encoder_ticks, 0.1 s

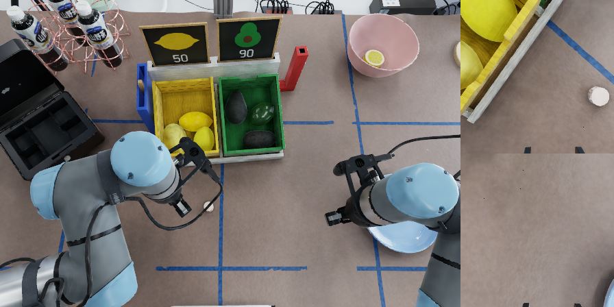R joints 27 -83 118 -84 107 54, 317 -293 72, 0 0 -100, 25 -97 0, 47. L joints -26 -126 -103 -84 -106 -22, 366 112 80, 1 1 -100, -76 -65 -2, 46. Camera 229 -12 786, 33 -2 -95, -1 -100 2
2358,1105,3391,1094,3270,2666,47,1755,614,878,1090,842,1795,46

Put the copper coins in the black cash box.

2398,945,3429,1206,3296,2635,48,1801,548,918,1105,864,1757,46
